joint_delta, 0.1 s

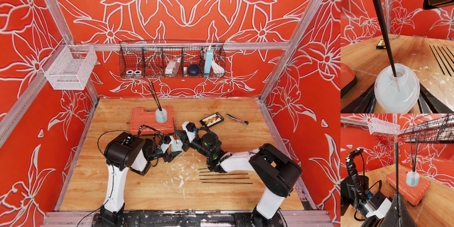R joints 41 102 42 58 -11 0, 347 38 179, 62 78 -4, 78 -62 0, 2. L joints -24 124 34 76 43 10, 345 35 40, 41 -90 -18, -91 -42 1, 68. Camera -130 69 877, 65 0 -76, 0 -100 0

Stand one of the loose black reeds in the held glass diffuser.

R500529493546504507498 L500500500500500500492
